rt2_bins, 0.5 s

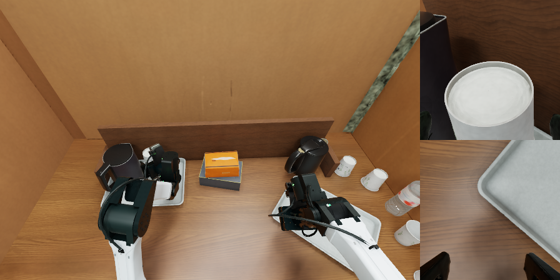R 220 -227 152, 32 0 -95, 1 -100 1, 54. L 510 288 127, 73 64 -23, 64 -77 -10, 87. Camera -43 31 820, 69 0 -73, -2 -100 -2

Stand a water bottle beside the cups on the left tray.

0 128 128 128 128 128 128 99 85 126 135 127 127 131 0
